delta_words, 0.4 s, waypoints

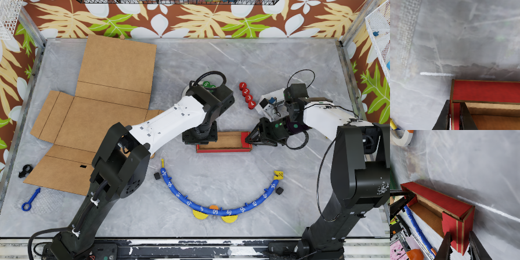R 180 822 335, -65 76 -2, 76 65 2, 23. L 11 834 336, -6 100 0, 100 6 2, 8. Camera 854, 0 91 41, 100 0 0

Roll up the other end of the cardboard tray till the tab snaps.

R left 6 down 1 tipright 12 open 1 L right 4 down 1 tipright 1 close 8
